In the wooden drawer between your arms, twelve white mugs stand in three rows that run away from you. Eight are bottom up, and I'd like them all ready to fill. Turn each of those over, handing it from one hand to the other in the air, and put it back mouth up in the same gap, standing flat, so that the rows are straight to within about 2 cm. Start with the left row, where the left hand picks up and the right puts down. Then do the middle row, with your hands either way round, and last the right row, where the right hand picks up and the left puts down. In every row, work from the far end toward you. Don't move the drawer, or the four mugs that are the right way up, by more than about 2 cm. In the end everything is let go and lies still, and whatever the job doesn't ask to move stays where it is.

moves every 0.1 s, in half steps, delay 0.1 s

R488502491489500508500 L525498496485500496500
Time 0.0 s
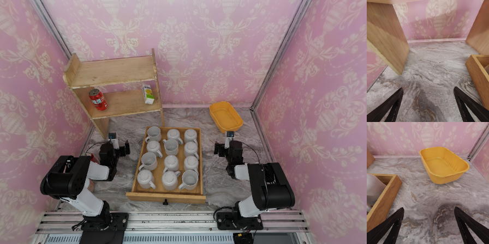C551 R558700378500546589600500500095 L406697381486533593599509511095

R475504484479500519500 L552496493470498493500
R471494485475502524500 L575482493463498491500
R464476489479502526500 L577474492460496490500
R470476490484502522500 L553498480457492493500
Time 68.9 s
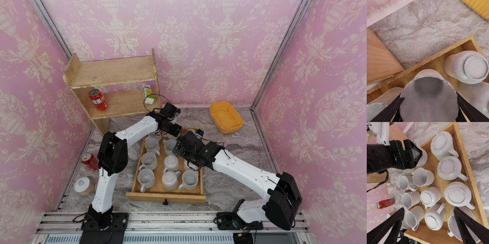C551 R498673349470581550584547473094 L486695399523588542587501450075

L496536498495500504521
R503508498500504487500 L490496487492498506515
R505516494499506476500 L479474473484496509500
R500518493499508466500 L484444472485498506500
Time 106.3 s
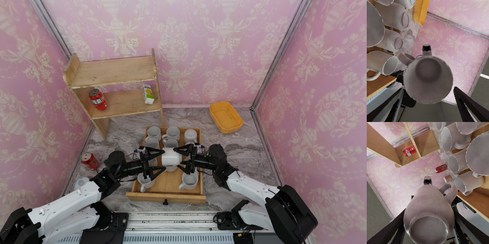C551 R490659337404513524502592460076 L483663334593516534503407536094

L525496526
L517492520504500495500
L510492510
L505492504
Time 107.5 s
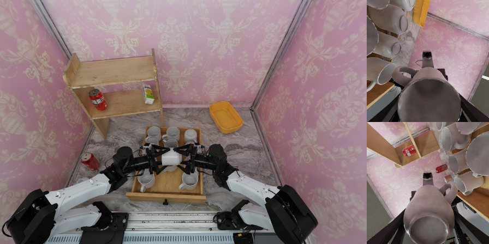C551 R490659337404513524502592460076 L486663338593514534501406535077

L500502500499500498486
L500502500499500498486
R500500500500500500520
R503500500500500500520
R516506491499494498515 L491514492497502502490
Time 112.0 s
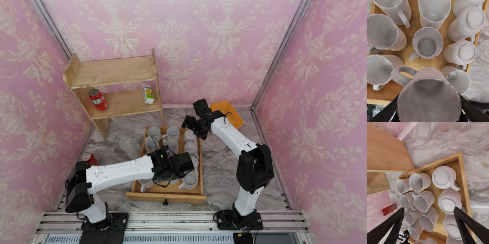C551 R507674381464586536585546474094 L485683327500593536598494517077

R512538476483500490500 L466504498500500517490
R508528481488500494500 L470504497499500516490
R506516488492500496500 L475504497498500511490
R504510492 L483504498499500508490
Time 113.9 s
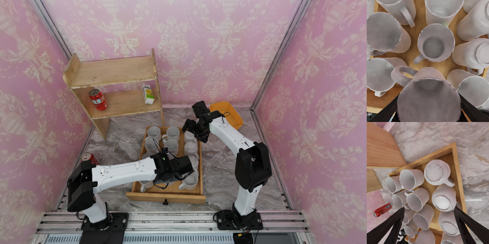C551 R508679378468590528587540470094 L481693328492593536599502515077

L508558501495498494490
L508546501495498494490
L513530500498498494490
L512520499500498493490
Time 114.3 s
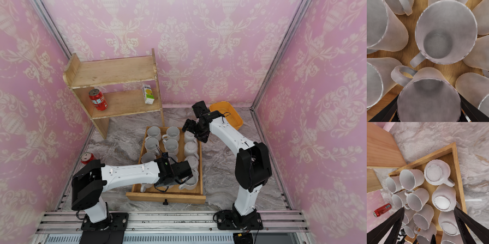C551 R508679378468590528587540470094 L480700328491593535599504515077

L510512497500498493490
L508508497
L509504498
L506502498
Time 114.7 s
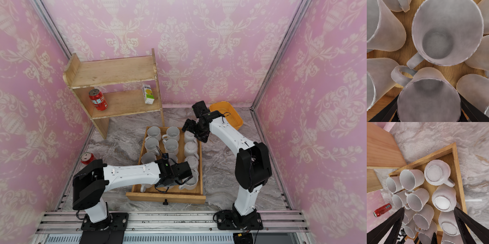C551 R508679378468590529587540470094 L480702328492593536599503515077

L506502498
L506502498
L506500498498498497518
L505498496498498497518
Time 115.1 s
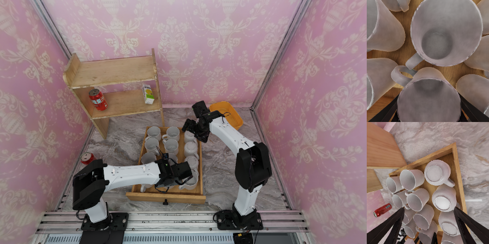C551 R508679378468590529587540470094 L481702328492593536599502516079

R508508504499502488500 L491470492497498502514
R517514510500502477500 L480444487495500506500
R518512511499502476500 L478438487495500506500
R516504518502500473500 L488420491497500500500
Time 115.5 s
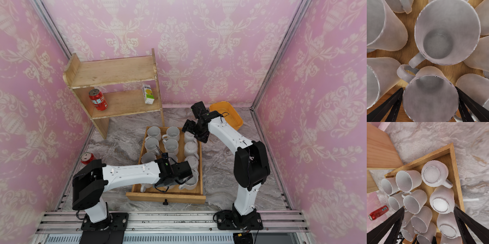C551 R509683379474593527589534469094 L480698328491593535599503517094

R515496526504500472500 L498414494498500497500
R512496529504498472500 L505410496498502494500
R511504534503498465500 L506410501500500487500
R513508538503498460500 L502414503501500484500
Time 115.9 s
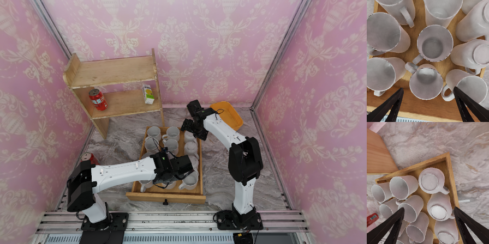C551 R510684383484594529592525470094 L482687328495593537599499517094

R515504526503498468500 L497440500500500490500
R516506528503498468500 L498454507501500484500
R517506530505500466500 L496468511501500482500
R510500530505500474500 L497474510501500484500
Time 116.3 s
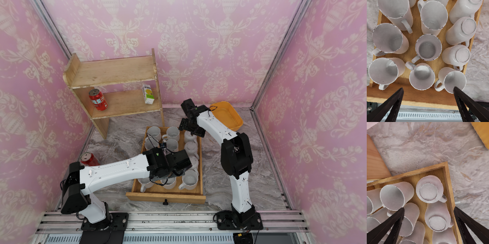C551 R510687390499595530596510472094 L483678329503592539598489517094

R507506522503500478500 L501474512501500482500
R508504517504500482500 L504478512501502482500
R504500522506500485500 L502480513501502482500
R502500519506500488500 L503480510502502483500
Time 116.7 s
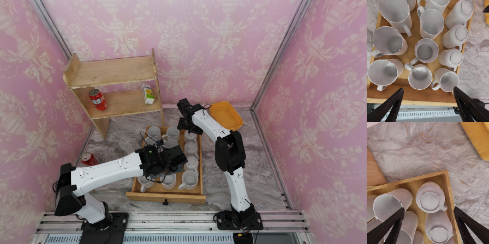C551 R509691393507595532596502473094 L483675331510591540596482519094

R502500513503500490500 L502486509502502486500
R505502506502500493500 L499492508502502489500
R508502501501500494500 L494498509501500492500
R509506498501500494500 L494496509500500493500
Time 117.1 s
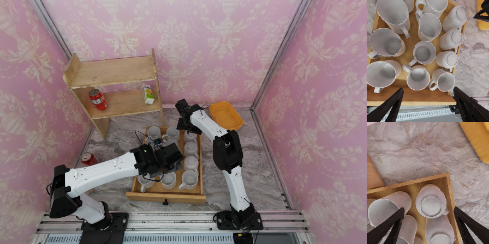C551 R509692394509594532596500473094 L483674332513590541595477519094

R508510497498500494500 L496496508500502493500
R508506497 L499494506500502493500
R507500500 L498494501501502494500
R507500500 L500494500
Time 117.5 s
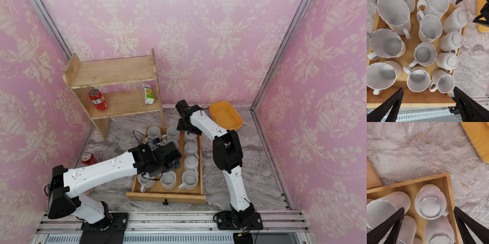C551 R509693394509594532596500473094 L482674333514590541595475521094

R507500500 L500494500
R507500500 L500494500
R506500498 L500494500
R504500499
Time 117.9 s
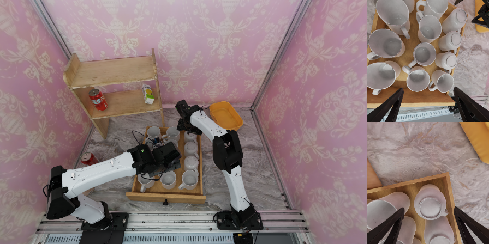C551 R509694394510594532596499473094 L482673333516590541594474520094

R503498498
hold
hold
R498496501
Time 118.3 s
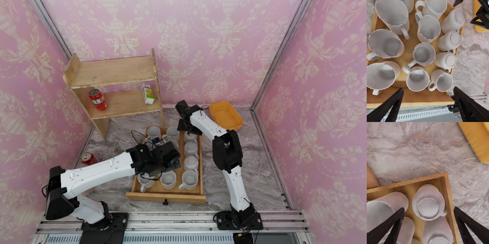C551 R510694394511594531596497473094 L482673333517590541594473519094

R498496501
R497496502
R498496501
R498496501
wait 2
R493508508504500502500
R490518513508500504500
R491536512508500504500
R496554505
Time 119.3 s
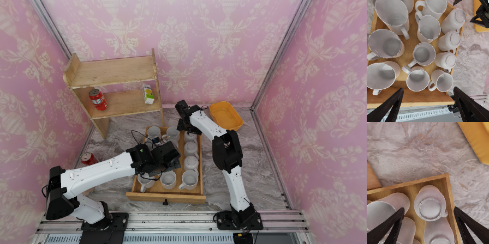C551 R509695395510594533596499473094 L482673333517590541594473519094

R500554500500500500500
R501546502
R501536502
R503536498500502500500
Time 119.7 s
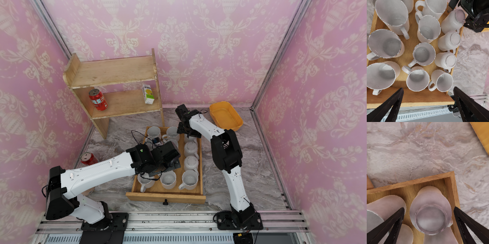C551 R509702394511594533596498474094 L482673333517590541594473519094

R502524499
R501514502
R502514499
R503514498
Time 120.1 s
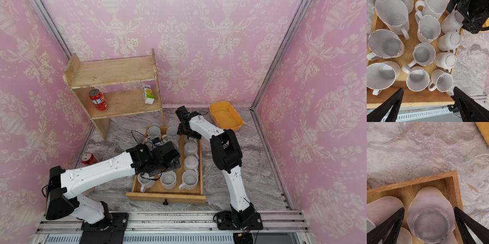C551 R509703394510594533596499474094 L482673333517590541594473519094

R503514498
R505514496
R503514498497500500468
R503510498497500500468
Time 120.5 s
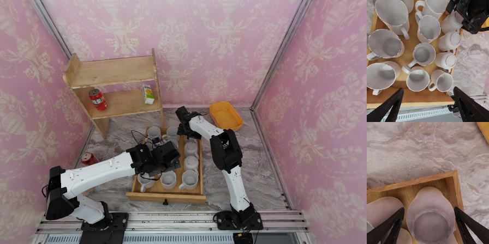C551 R509704394511594533596498474087 L482673333517590541594473519094

R502504499500500500482
R500504500500500500487
R500504500500500500487
R500504500500500500487
R505474494497500500490 L508496507501500492500
R510446487 L517492512504500485500
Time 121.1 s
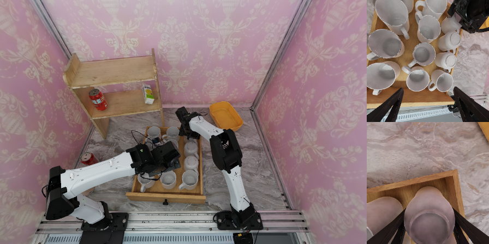C551 R510705394511594533596498474076 L482673333517590541594473520094

R511434484496500498490 L518490514504500482500
R516406485496502498490 L520484517506502475500
R520380493498504501490 L519480518507502470500
R514390499 L518482514506502475500
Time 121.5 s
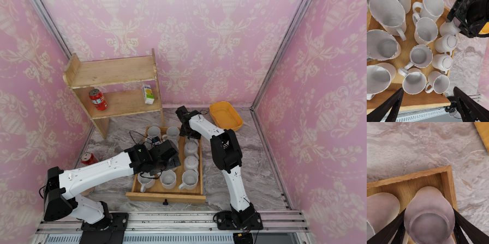C551 R511701391514595528596494474076 L483673335523588543592466521094

R506388501506502505490 L521478514508502474500
R501388502507502510490 L523480517508502471500
R498384507510502513490 L518482517507502472500
R488382507511504524490 L518476524510500467500
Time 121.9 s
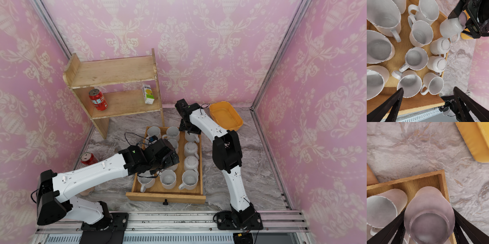C551 R510689392512595530596496474076 L483672338531583545587456521094

R486394498507506535490 L524470525511500462500
R487410492503506543490 L522470529512498456500
R487414492503506550490 L524464532514498452500
R484406489506506558490 L527460535514498449500
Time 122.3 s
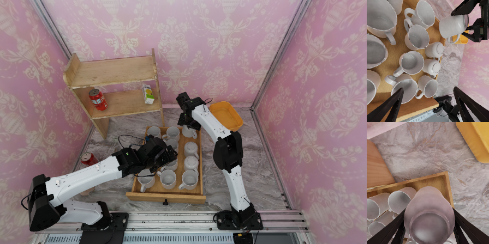C551 R507682394501596529596507472076 L483672341542576549579443522094

R480394487510506563490 L528456534515498446500
R476388488514506568490 L528452534515498446500
R473390491514504572490 L528450534516500445500
R472396489514504572490 L528446534517500447500
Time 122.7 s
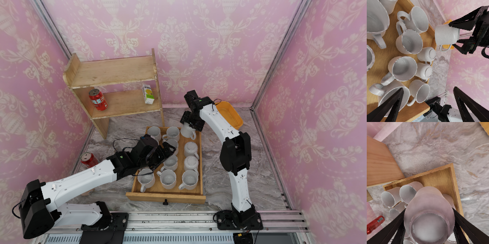C551 R507677391481595526590527466076 L483671346554565554565427522094

R471400492514504572490 L525444533519500445500
R468398491516502574490 L524440532519500445500
R467394493517502575490 L521438531521500444500
R467390493517502575490 L523442533519500445500
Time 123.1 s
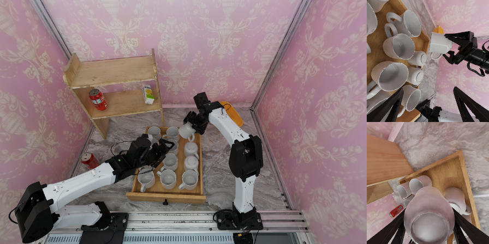C551 R507675387459588525578548459076 L483670351563550560548415521094

R467386493520500575490 L521450531517500447500
R468384491520500575490 L521448531517502450500
R469382489521498577490 L519452531517502452500
R472378489521498577490 L517452530517502452500
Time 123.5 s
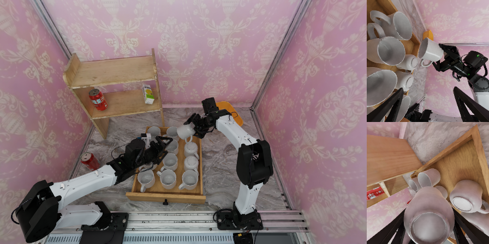C551 R505673384438574526559566453076 L484668356569534564529406518094

R472374489522498576490 L515454526516502455500
R473370488524496577490 L517460525514502459500
R476366485525494576490 L514462525514502462500
R480364483524492575490 L519458528513502468500
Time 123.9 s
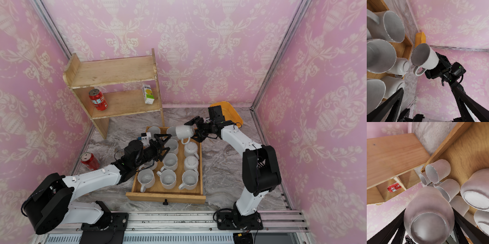C551 R504670380420552529532579447076 L485667361572519567511402516094

R481360479526492573490 L524456532514504472500
R483376480525490559490 L523456523513504480500
R485390481524490545490 L520454517514506485500
R489402486524490532490 L518452511515506486500
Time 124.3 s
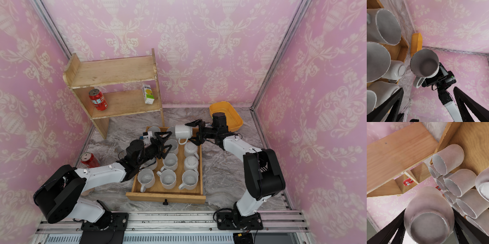C551 R503668378411534531512582444076 L486667365572514568505401515094

R492412486524490525490 L517458510512506489500
R492422483521490521490 L518468507511504492500
R492428483520490517490 L516468505510504493500
R492432483520490517490 L516470508510504493500
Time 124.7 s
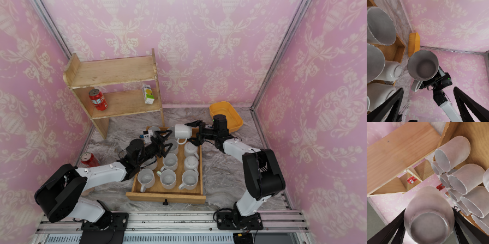C551 R502667377409528531505581442076 L486666365573512568503401514094

R491434484519490515490 L516470508510504493500
R492432486521488514490 L516472508510504493500
R492430489522488513490 L515472506510504493500
R493430490524490512490 L514470505510504493500
